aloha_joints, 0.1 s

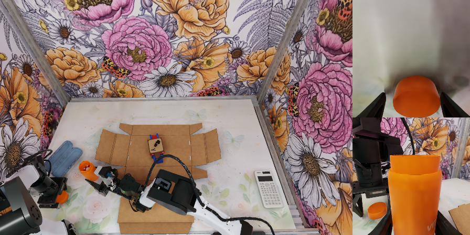R joints 67 145 76 77 0 0, 238 270 105, 38 91 15, 92 -38 1, 53. L joints 33 85 40 -46 1 -56, 177 416 16, 0 -1 -100, 100 -2 0, 72. Camera -119 -69 897, 63 -1 -77, -2 -100 0
[0.569, 1.475, 0.701, -0.809, 0.009, -0.977, 0.79, 1.176, 2.526, 1.334, 1.340, 0.000, -0.007, 0.58]

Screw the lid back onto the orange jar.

[0.568, 1.520, 0.736, -0.816, 0.005, -0.978, 0.79, 1.176, 2.526, 1.334, 1.340, 0.000, -0.007, 0.13]
